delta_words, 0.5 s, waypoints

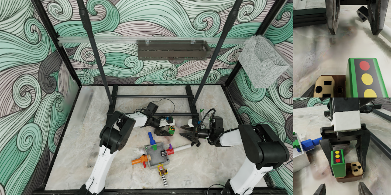R 214 774 379, -92 29 28, 30 4 95, 40. L 151 827 410, 85 50 -17, -20 1 -98, 58. Camera 844, 1 78 63, 100 -1 0

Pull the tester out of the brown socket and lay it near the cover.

R left 9 up 2 near 3 tipaway 2 ccw 4 tipleft 1 open 1 L right 4 down 1 near 4 cw 1 tipright 1 close 41
